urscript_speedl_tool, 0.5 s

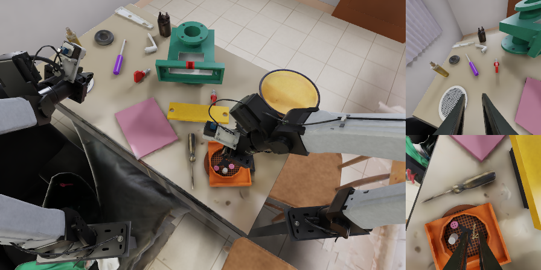R 86 559 236, -44 89 14, 29 0 96, 19. L -323 469 440, 21 42 88, 88 31 -36, 30. Camera 605, 4 89 46, 100 -4 0

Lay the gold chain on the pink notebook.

speedl(in_tool([-0.022, -0.003, 0.017, 0.10, 0.00, -0.18]), a=5) # right
rq_move(204) # right
speedl(in_tool([0.000, 0.000, 0.000, 0.00, 0.00, 0.00]), a=5) # left
rq_move(173) # left
